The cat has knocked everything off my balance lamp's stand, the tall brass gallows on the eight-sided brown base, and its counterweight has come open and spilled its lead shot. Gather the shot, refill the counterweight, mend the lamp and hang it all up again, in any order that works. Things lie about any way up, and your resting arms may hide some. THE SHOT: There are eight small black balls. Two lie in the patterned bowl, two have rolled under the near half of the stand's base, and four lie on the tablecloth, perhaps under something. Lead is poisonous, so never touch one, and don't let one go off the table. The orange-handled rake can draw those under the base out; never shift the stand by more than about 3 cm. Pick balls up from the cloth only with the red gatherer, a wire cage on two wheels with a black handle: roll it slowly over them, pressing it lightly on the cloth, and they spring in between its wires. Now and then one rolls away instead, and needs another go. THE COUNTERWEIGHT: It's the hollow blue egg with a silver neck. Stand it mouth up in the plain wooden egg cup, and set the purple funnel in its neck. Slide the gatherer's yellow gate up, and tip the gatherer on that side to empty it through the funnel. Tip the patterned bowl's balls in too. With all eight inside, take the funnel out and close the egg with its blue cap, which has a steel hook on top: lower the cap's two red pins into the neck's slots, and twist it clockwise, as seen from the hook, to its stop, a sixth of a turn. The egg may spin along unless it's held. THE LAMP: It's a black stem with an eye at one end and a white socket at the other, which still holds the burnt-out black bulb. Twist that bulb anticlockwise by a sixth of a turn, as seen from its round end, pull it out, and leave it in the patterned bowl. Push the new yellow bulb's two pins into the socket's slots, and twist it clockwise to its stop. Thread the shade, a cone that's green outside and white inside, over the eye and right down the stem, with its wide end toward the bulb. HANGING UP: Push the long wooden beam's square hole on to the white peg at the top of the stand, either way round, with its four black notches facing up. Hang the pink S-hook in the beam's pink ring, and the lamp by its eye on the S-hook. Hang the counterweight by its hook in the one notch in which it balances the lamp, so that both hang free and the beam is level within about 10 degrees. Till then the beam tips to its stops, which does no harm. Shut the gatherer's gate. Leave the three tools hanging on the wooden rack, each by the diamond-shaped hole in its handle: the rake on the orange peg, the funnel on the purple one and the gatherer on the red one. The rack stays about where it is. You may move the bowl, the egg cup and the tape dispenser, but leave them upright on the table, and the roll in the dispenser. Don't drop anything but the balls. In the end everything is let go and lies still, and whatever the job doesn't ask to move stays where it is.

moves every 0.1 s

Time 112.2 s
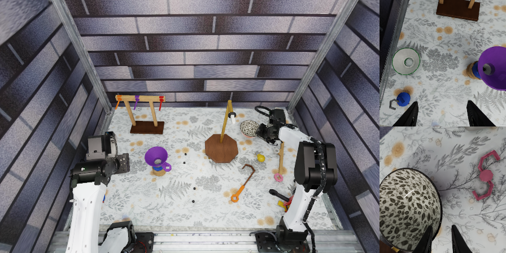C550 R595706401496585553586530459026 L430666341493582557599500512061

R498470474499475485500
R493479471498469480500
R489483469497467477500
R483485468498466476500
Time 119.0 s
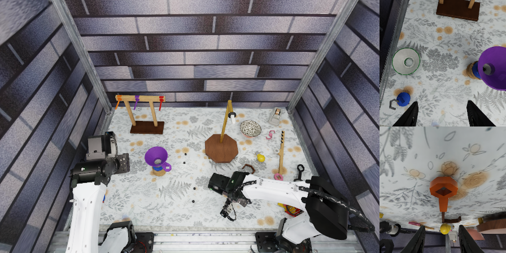C550 R556710326533587536426500567044 L430666341493582557599500512061

R509530521502498501500
R507526517502498500500
R505522514501499499500
R501514509
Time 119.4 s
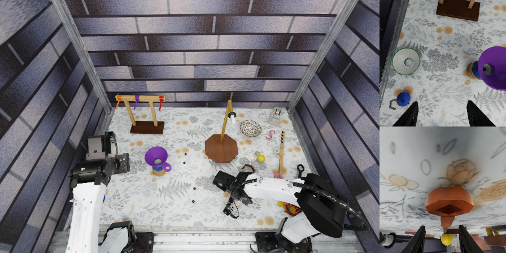C550 R560717330533587536426500567044 L430666341493582557599500512061

R499508507
R499505504501498498496
R500504503
R501504502500499497492
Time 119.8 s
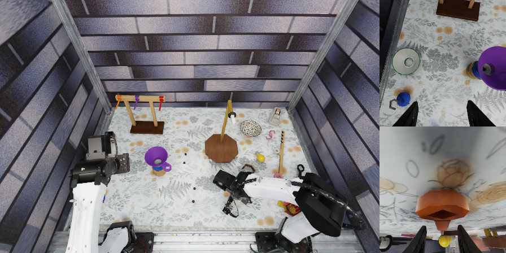C550 R559718331532587537425499566039 L430666341493582557599500512061

R502504501500500497494
R502504501500500497492
R501501502501500498494
R501500502501500499492
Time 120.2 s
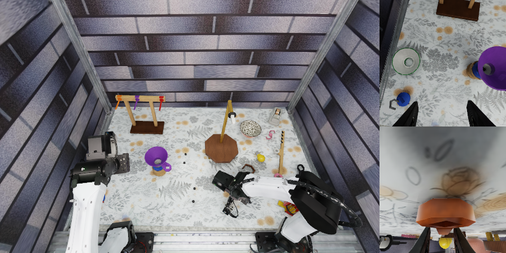C550 R560719331534587537425501566030 L430666341493582557599500512061

R500500501501500500495
R499500500500500501472
R499500500500500502474
R499500499500500501486
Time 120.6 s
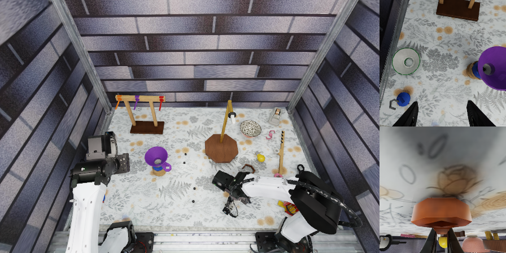C550 R559719331534586537425501566014 L430666341493582557599500512061

R499500499500500501487
R499500499500501501487
hold
R500487498
R501474498
R499467498499497501490
R496464500500495501490
R483468494499489500490
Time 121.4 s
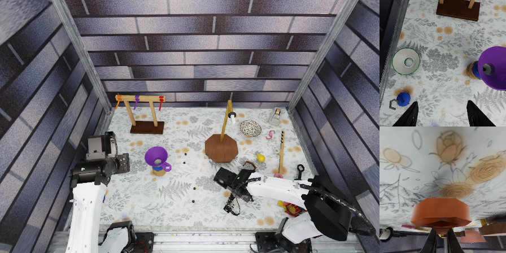C550 R559711332531586539424498565014 L430666341493582557599500512061

R472471487497484498490
R452476480498481498490
R439480476499482500490
R439495477500484500490
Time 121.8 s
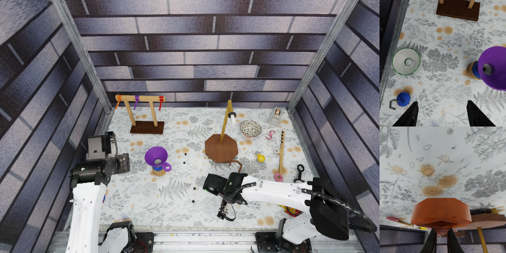C550 R543705326522587545412498547014 L430666341493582557599500512061

R444506480500487501490
R463517488500491500490
R473521496500494501490
R484521500500497501490
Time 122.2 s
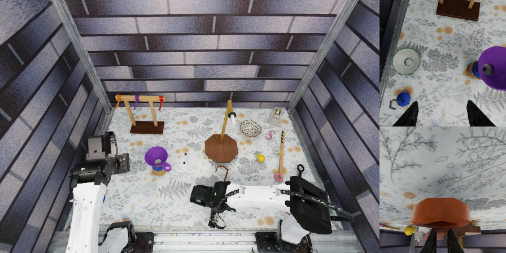C550 R532710323519587546408500538014 L430666341493582557599500512061

R491520500
R495514498
R496508498
R495503499
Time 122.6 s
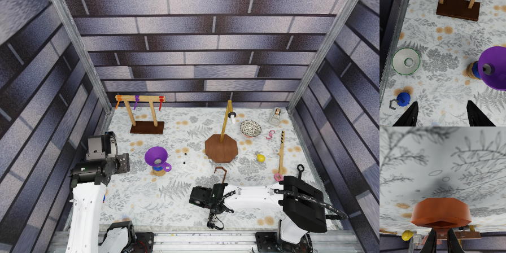C550 R531714323518587547408499538014 L430666341493582557599500512061

R496503498
R497503498
R498502498
R499502498
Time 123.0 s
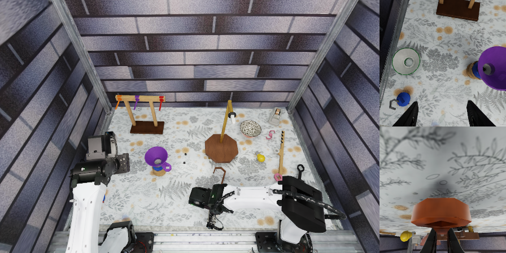C550 R531714322518587547407499537014 L430666341493582557599500512061

R499500499
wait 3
R498509504500500499490
R497518507501500499490
R501517516501501499490
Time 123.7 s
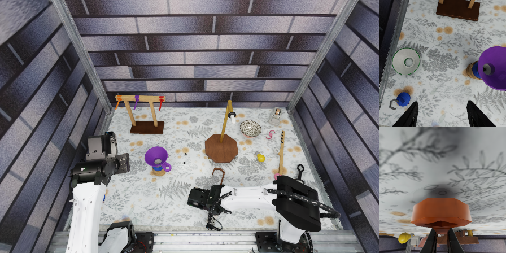C550 R530718323519587546407501536014 L430666341493582557599500512061

R506511524
R508502533502503501490
R507498537502504502490
R507498536501504501490
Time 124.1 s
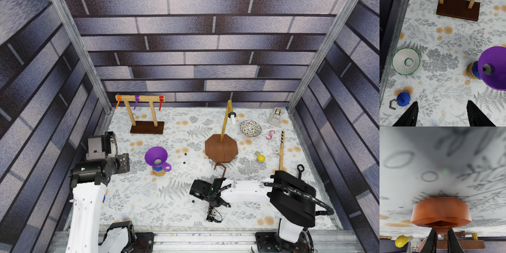C550 R533719331520586546408501539014 L430666341493582557599500512061

R506498536501503501490
R506498536500503502490
R507498535500503502490
R507498535500503502490
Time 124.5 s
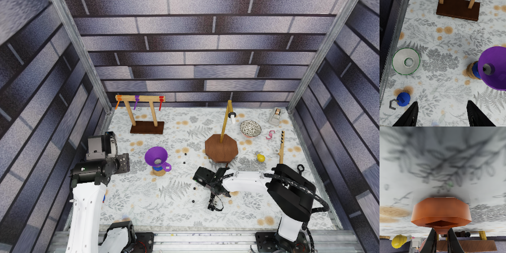C550 R536719341522587545410501543014 L430666341493582557599500512061

R507498535500503502490
R506498534500504502490
R506498533500505502490
R499498524500506501490
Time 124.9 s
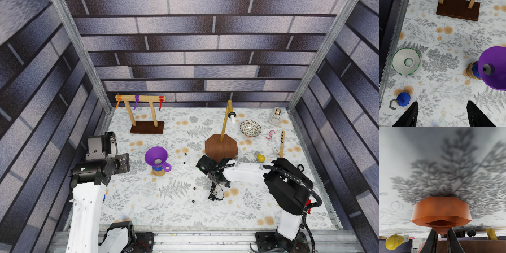C550 R539719351524587543412500548014 L430666341493582557599500512061

R494499515499508501490
R489499510498509501490
R489499508498510501490
R488499506498509501490
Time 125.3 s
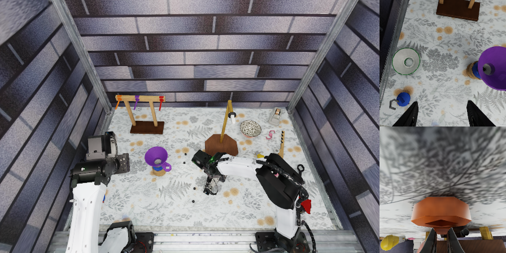C550 R535719356526587541415500553014 L430666341493582557599500512061

R488499505498509502490
R491499499498507502490
R493499494499505501490
R497500488498503501490
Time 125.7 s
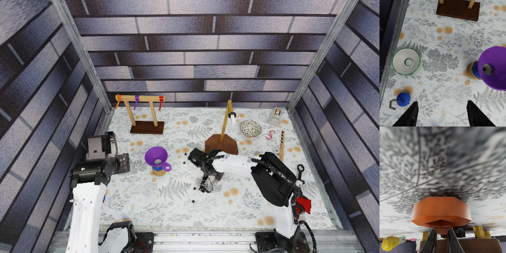C550 R532719356527588540418499558014 L430666341493582557599500512061

R499499486
R499499486
R499499486
R500499485
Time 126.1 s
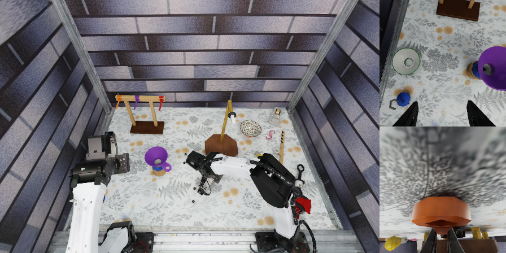C550 R530719354527588540418499558014 L430666341493582557599500512061

R500499485
R501499485498501501490
R501498484
R500498483498501501490
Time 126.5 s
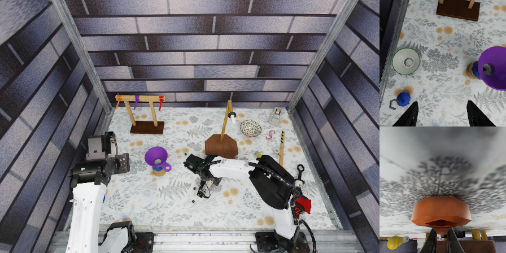C550 R529719351528587541418500557014 L430666341493582557599500512061

R499497483497502502490
R499498482497502502490
R500498483497502502490
R500498482497502502490
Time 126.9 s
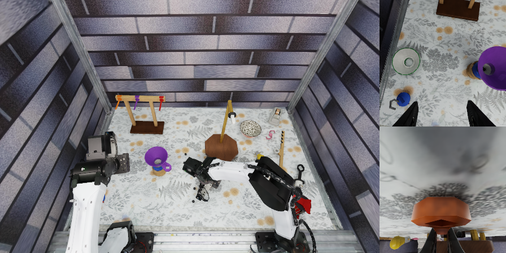C550 R528719348528587541418500557014 L430666341493582557599500512061

R500498481497502502490
R499498480497502502490
R499498479497502502490
R498498478497502502490
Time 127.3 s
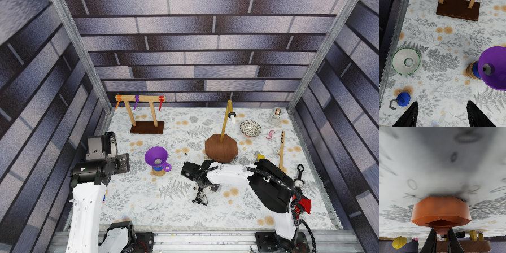C550 R526719344528587541417500556014 L430666341493582557599500512061

R499498478497502502490
R499498478497502501490
R499498478496503501490
R499498478496503501490
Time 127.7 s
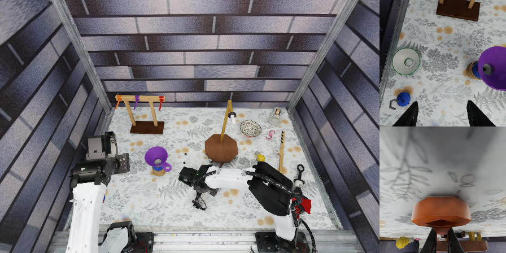C550 R525719339528587541417500556014 L430666341493582557599500512061

R499498479497503502490
R498498480497502502490
R498498480497502502490
R498498479497502502490
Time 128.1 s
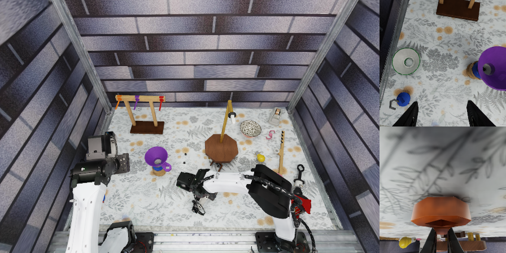C550 R523719335527587541417500555014 L430666341493582557599500512061

R499498479497502502490
R499499480497502502490
R499499480497501502490
R499499481497501502490
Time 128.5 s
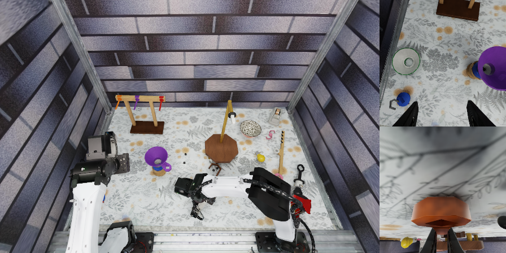C550 R521719331526587541416500554014 L430666341493582557599500512061

R499499480497501502490
R499499480497500502490
R500499480496500502490
R500499480496500502490
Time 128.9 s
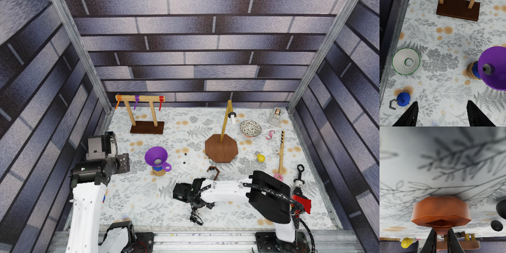C550 R519719327525587542414500552014 L430666341493582557599500512061

R500499480496500502490
R500499481496500502490
R500499481496499502490
R501499483496500501490
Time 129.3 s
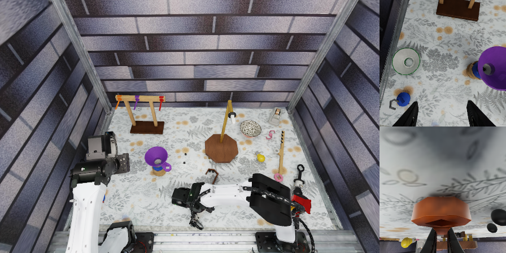C550 R518719323524587543413500549014 L430666341493582557599500512061

R501499484496500502490
R501499487496501502490
R502499490496502502490
R502499492496502502490
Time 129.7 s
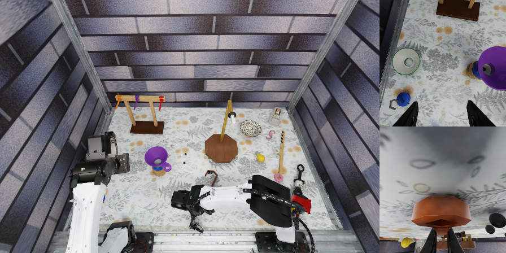C550 R518719322524587543412500548014 L430666341493582557599500512061

R502499492496502502490
R502499492496502502490
R502499492496502502490
R502499493496502502490
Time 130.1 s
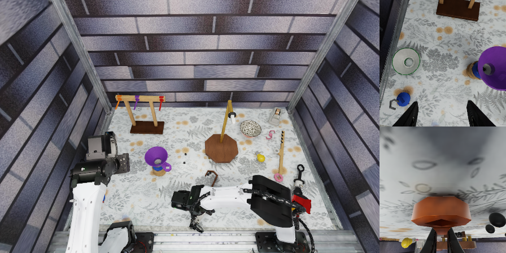C550 R518719321523587542412500548014 L430666341493582557599500512061

R502499494497502502490
R502500495497502501490
R502501496
R502502498
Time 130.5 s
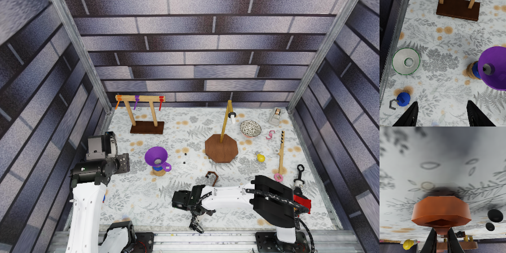C550 R518719320522588541413499549014 L430666341493582557599500512061

R502502498
R502502498
R502502498
R501502498
R501502498
R501502499
R501502499
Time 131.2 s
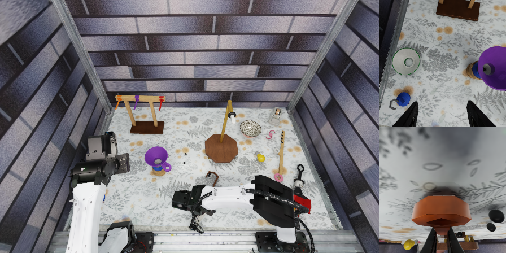C550 R518719320523589540413499550014 L430666341493582557599500512061

hold
hold
R500501498
R499501495500498499490
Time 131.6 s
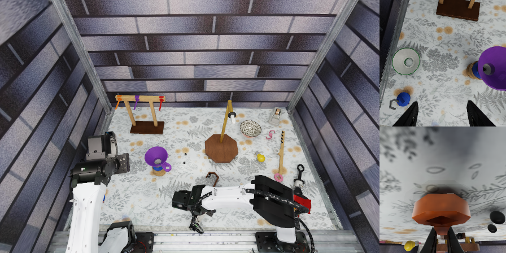C550 R518719319523589539414500550014 L430666341493582557599500512061

R498501494
R497501492
R496500493501497500490
R496500494502497500490
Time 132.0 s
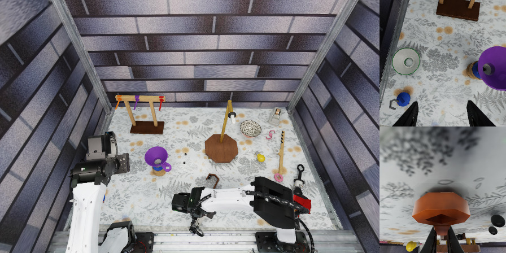C550 R518719317523590538414501550014 L430666341493582557599500512061

R495500494502496500490
R495500494502496500490
R495499497502496500490
R496499500502497500490
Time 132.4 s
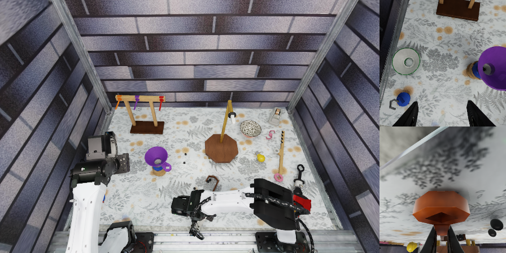C550 R518719315523590538413501550014 L430666341493582557599500512061

R496499502503497500490
R496499502503497500490
R496499502503497500490
R496499502503497500490
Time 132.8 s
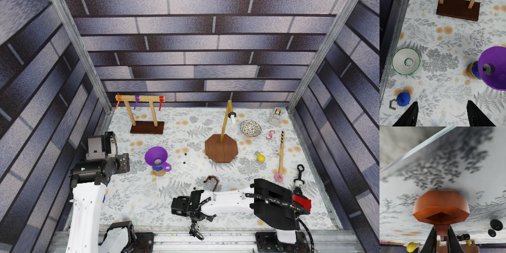C550 R518719314523590538413501549014 L430666341493582557599500512061

R496499503503497500490
R497499504503498500490
R497499504503498500490
R497499505503498500490
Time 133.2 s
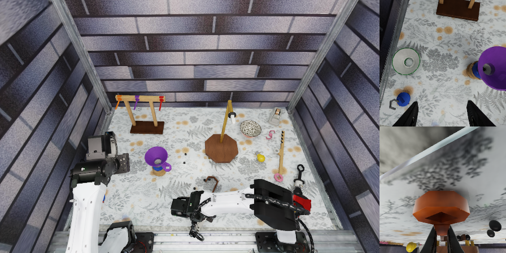C550 R517719314522590538413501548014 L430666341493582557599500512061

R497499505503498500490
R498499505
R498499505
R499499504
